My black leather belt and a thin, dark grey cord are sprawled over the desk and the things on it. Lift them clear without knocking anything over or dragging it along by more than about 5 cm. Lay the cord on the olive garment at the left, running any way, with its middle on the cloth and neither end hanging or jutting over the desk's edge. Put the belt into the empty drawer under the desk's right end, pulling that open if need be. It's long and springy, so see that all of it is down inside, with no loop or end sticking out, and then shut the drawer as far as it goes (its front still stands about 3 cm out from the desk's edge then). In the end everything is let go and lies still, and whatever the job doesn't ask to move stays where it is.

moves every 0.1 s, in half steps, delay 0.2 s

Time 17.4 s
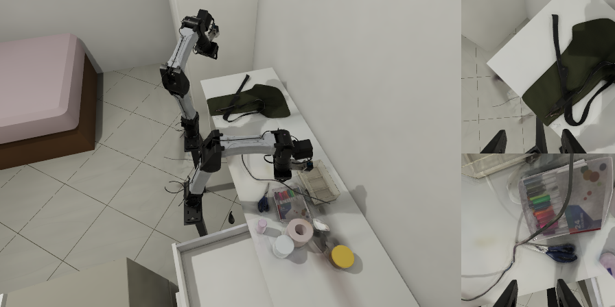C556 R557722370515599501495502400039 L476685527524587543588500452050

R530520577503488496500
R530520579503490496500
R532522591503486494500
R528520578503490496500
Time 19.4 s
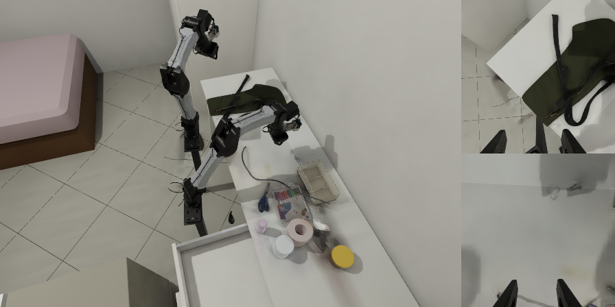C556 R560735428519597513534506406039 L476685527524587543588500452050

R490534584505490497500
R486536585504490499500
R480538594506490499500
R481534578504492499500
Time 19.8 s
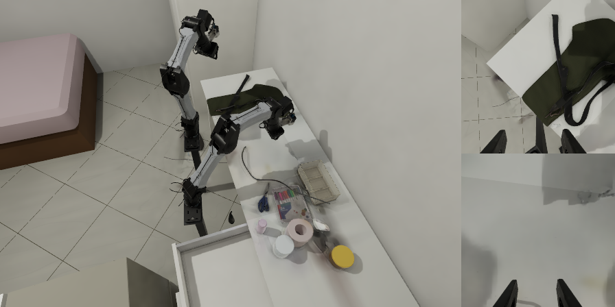C556 R557738438520597515540506409039 L476685527524587543588500452050

R473534578504492499500
R471534580506492499500
R465536587506492499500
R472534576506494499500
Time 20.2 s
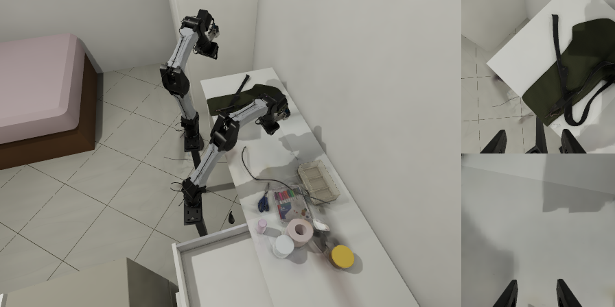C556 R553741449519597517546507412039 L476685527524587543588500452050

R464534575504492501500
R460532574504492501500
R452532581506490499500
R459532566504492501500
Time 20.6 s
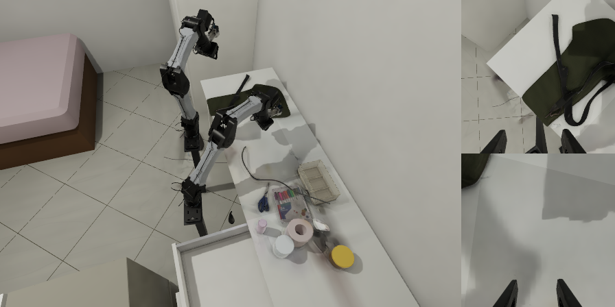C556 R546744459518596520551508415039 L476685527524587543588500452050

R453530567502492498500
R449534564500494498500
R440532570499494496500
R452528560501494494500
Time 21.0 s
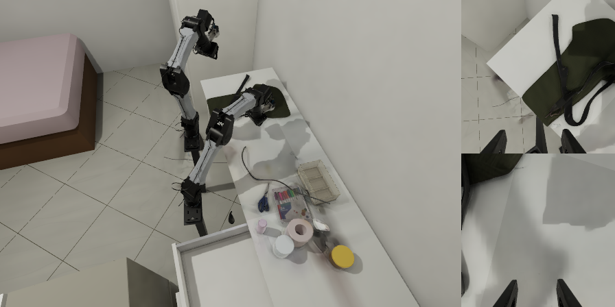C556 R539745467517596522556509418039 L476685527524587543588500452050

R449524558500494492500
R448522551498496491500
R440524548496496491500
R452524542496498491500
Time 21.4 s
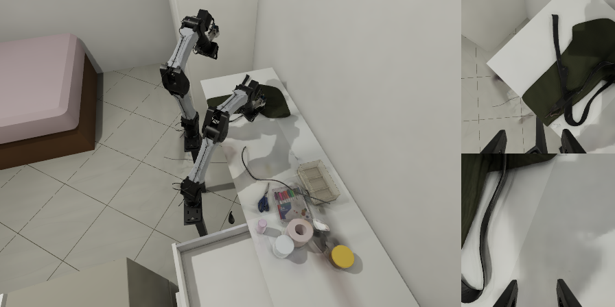C556 R528746476517596522562507422039 L476685527524587543588500452050

R452524540495496493500
R461524533495498493500
R468524529495500493500
R473524523495500493500
